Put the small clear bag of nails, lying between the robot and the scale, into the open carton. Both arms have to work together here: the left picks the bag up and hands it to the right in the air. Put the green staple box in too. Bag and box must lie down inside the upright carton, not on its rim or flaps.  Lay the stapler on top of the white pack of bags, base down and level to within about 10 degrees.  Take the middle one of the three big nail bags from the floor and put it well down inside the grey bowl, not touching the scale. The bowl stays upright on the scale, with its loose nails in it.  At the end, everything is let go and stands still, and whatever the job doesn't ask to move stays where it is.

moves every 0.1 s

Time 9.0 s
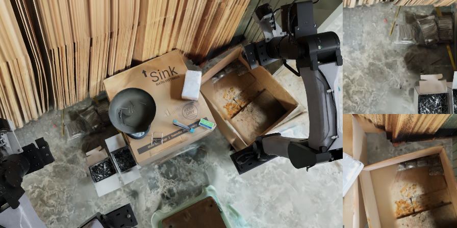C575 R561686346473585545592508539092 L402686271477587543591504542092

L512509501500502500500
L525517502500504500500
L524515502501504500500
L525510502504503502500
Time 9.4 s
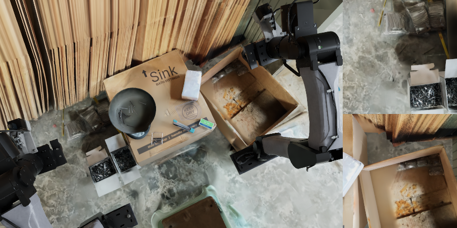C575 R561686346473585545592508539092 L409693272482589541593503536092

L525509504505502503500
L532517505504504502500
L523511505504502502500
L520511505505500502500
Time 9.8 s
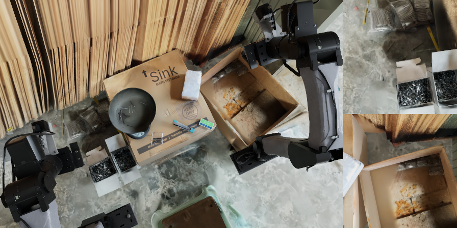C575 R561686346473585545592508539092 L420699272485589542596503529092

L523512506506500502500
L531517506505503502500
L522511505505501501500
L520510506505500501500
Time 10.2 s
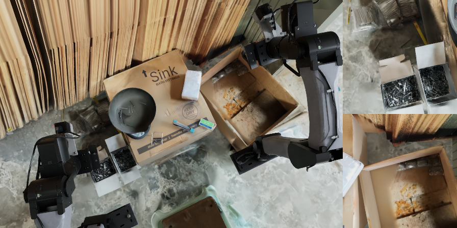C575 R561686346473585545592508539092 L430706273487589543597503523092

L522513507506500501500
L530518507505502501500
L522511506505500501500
L521510508506499501500
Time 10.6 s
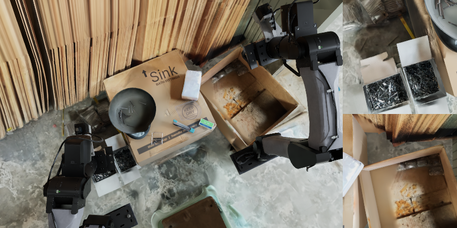C575 R561686346473585545592508539092 L440713274490589544599503516092

L523512508507499501500
L530518507506501500500
L521511507505499500500
L521510509506499500500
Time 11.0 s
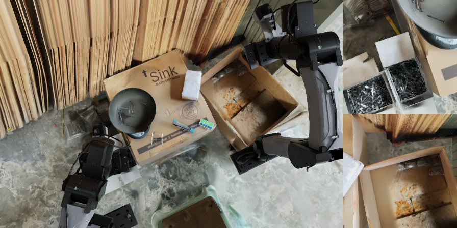C575 R561686346473585545592508539092 L449719274492589545599503511092

L525513510506500500500
L532521508504502500500
L523516508504500500500
L523515510505499500491
